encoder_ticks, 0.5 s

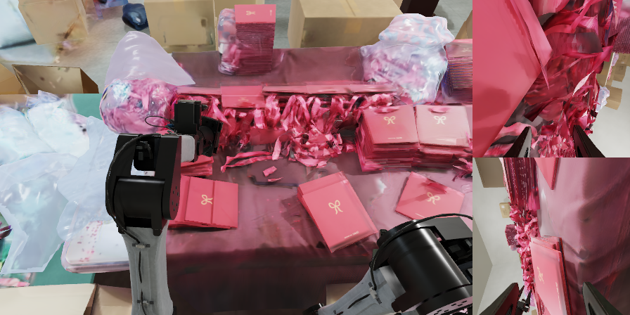R joints -78 104 19 34 -67 43, 205 -358 43, 95 -5 -30, -30 3 -95, 65. L joints -7 121 76 9 17 -79, 552 23 94, 73 -39 -56, 50 -25 83, 43. Camera -114 1 749, 65 -3 -76, -5 -100 0
1163,3227,2269,2432,1284,2534,65,1970,3419,2915,2146,2245,1154,43

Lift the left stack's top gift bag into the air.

1168,3233,2278,2413,1270,2520,66,1970,3419,2915,2146,2245,1154,43
